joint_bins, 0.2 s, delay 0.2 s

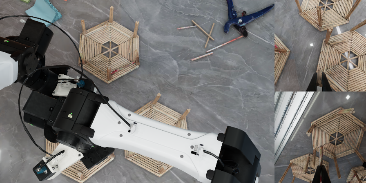R joints 68 117 108 -80 -2 -58, 144 62 130, -3 1 -100, 81 58 -1, 4. L joints -20 102 66 -50 36 84, 274 102 80, -14 -57 -81, -96 26 -2, 10. Camera 0 2 875, 35 -6 -94, -2 -100 5

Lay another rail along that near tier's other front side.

128 129 115 142 128 128 3 128 128 128 128 128 128 18
